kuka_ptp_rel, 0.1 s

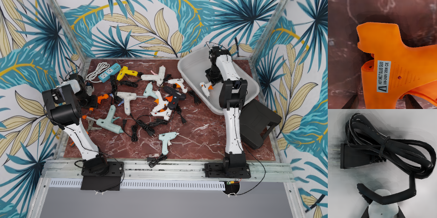R joints 4 152 143 -77 5 64, 519 -285 29, 6 -7 -100, -87 -49 -1, 26. L joints 22 114 74 -44 2 19, 352 437 14, 9 0 -100, 4 -100 0, 54. Camera -167 -9 928, 49 2 -87, 2 -100 -2

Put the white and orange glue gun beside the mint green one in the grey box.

R: PTP_REL {A1 0.02, A2 0.15, A3 0.13, A4 -0.11, A5 0.01, A6 -0.01}
R: GRIP(0.0)
L: PTP_REL {A1 0.00, A2 0.04, A3 -0.04, A4 0.08, A5 0.00, A6 0.00}
L: GRIP(54.1)
